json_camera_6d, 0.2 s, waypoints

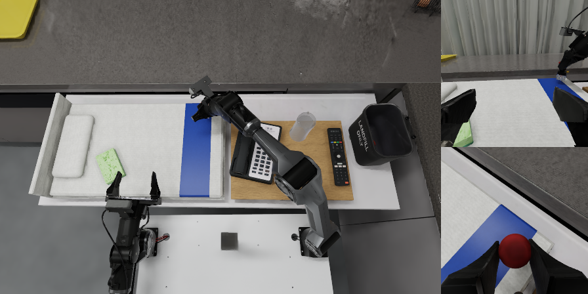R -51 -146 880, -34 -15 93, 77 -61 18, 36. L -260 88 768, 3 -95 30, 100 3 -1, 99. Camera 933, -4 -33 -94
{"right": {"position": [-0.051, -0.146, 0.880], "rotation": [-0.535, -0.780, -0.324, 0.773, -0.607, 0.185], "gripper": 0.036}, "left": {"position": [-0.260, 0.088, 0.768], "rotation": [0.002, -0.304, -0.953, 1.000, 0.025, -0.006], "gripper": 0.099}}

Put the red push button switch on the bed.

{"right": {"position": [-0.052, -0.156, 0.851], "rotation": [-0.517, -0.767, -0.381, 0.769, -0.611, 0.187], "gripper": 0.075}, "left": {"position": [-0.260, 0.088, 0.768], "rotation": [0.001, -0.304, -0.953, 1.000, 0.025, -0.007], "gripper": 0.099}}
